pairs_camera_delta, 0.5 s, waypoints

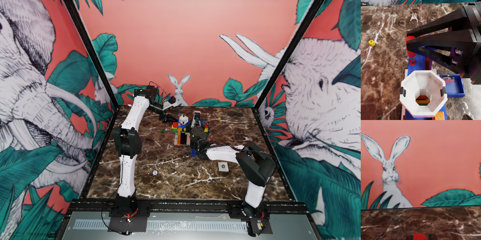R 84 -15 851, 6 -77 64, 100 5 -2, 14. L -26 -23 838, 86 36 35, -6 76 -64, 67. Camera 874, 1 -64 -77

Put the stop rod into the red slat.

R: position x=-1 y=+9 z=+12 rotation rx=+0.0 ry=-0.2 rz=-0.2 grip=-14 | L: position x=+0 y=+0 z=+0 rotation rx=+0.0 ry=-0.1 rz=+0.0 grip=+1
